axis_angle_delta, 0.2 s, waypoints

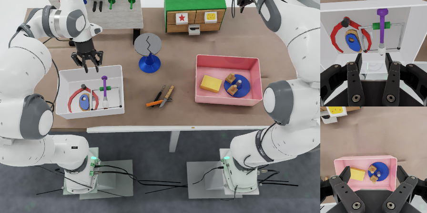R 547 -395 356, 6 -2 -100, -11 -99 2, 88. L 378 313 178, -38 -2 -93, 5 -100 0, 47. Camera -192 -12 1110, 38 1 -92, 0 -100 -1

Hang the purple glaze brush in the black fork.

left position: -3.7 -1.6 -1.3; rotation: -0.08 0.71 0.70 3.5; gripper: 4.0
